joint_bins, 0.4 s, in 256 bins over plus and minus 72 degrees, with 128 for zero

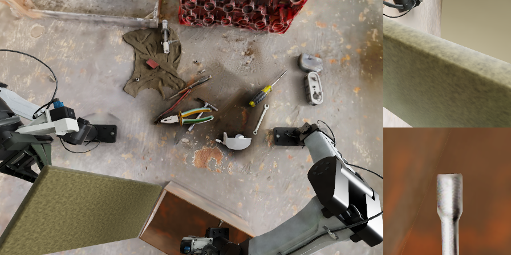R joints 139 126 97 -42 10 51, -352 -48 52, -12 35 -93, 99 -4 -15, 10. L joints -114 18 50 -35 23 -89, -130 265 376, -72 -69 -6, -4 -4 100, 0. Camera -82 -3 715, 16 2 -99, 2 -100 -2

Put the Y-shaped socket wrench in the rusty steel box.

128 128 129 127 128 128 0 128 128 128 128 128 128 0
